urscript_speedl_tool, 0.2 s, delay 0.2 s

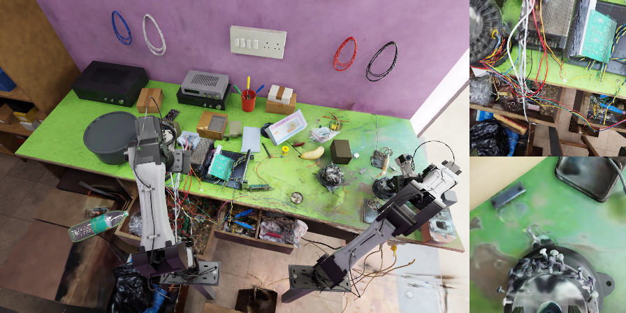R 630 915 487, -16 85 50, 99 11 13, 31. L -210 681 441, 3 89 45, 100 -2 -3, 92. Camera 983, -1 82 57, 100 2 0

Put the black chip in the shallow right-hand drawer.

speedl(in_tool([0.115, -0.065, -0.208, -0.31, 0.14, 0.30]), a=5) # right
rq_move(170) # right
speedl(in_tool([0.000, 0.000, 0.000, 0.00, 0.00, 0.00]), a=5) # left
rq_move(0) # left
